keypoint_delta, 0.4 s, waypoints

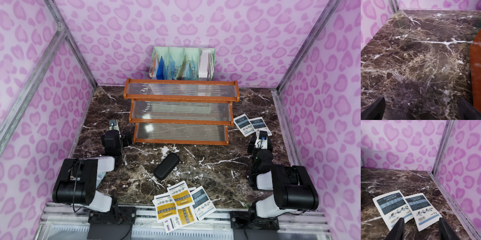R 374 850 437, 30 13 95, 94 -19 -28, 44. L -328 912 481, -22 53 82, 97 9 21, 90. Camera 973, -1 85 53, 100 1 0

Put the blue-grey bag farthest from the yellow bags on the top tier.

R532499500474541487444498525
